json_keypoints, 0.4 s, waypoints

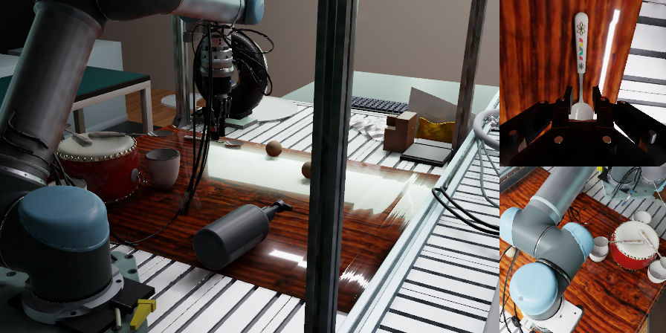R 723 201 26, 0 0 -100, 99 12 0, 31. Camera -516 -587 507, 81 45 -37, 49 -87 0
{"arm": {"points": [723.5, 200.9, 145.6, 698.0, 198.2, 25.7, 748.1, 204.4, 25.5]}}

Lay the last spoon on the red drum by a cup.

{"arm": {"points": [722.3, 201.1, 132.2, 696.8, 198.5, 12.3, 746.4, 204.5, 12.0]}}
